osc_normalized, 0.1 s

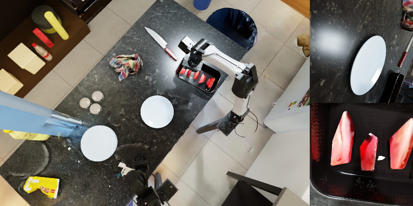R 382 -314 120, 3 0 -100, -90 -43 -2, 35. L 238 214 151, 62 -48 -62, 48 -38 79, 19. Camera 213 137 1143, 16 -16 -97, -71 -71 0

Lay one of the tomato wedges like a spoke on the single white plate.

[0.001, 0.001, -0.017, 0.002, 0.003, 0.000, 0.27, 0.000, 0.012, 0.010, 0.004, 0.006, -0.002, 0.58]
